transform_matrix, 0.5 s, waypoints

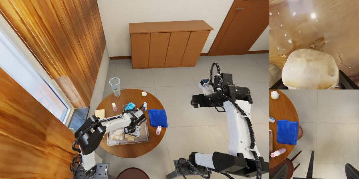R 272 -351 311, 46 2 -89, 3 -100 -1, 94. L 213 58 32, 1 1 -100, -29 -96 -1, 73. Camera -100 26 871, 66 0 -75, -3 -100 -3
right matrix: 0.889 0.026 0.456 0.272 0.018 -1.000 0.022 -0.351 0.457 -0.012 -0.890 0.311; gripper: 0.094
left matrix: 0.956 -0.293 0.007 0.213 -0.294 -0.956 0.009 0.058 0.004 -0.011 -1.000 0.032; gripper: 0.073

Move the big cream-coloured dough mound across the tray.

right matrix: 0.889 0.026 0.457 0.272 0.018 -1.000 0.022 -0.351 0.457 -0.012 -0.889 0.311
left matrix: 0.957 -0.291 0.007 0.207 -0.291 -0.957 0.000 0.079 0.007 -0.002 -1.000 0.035; gripper: 0.070
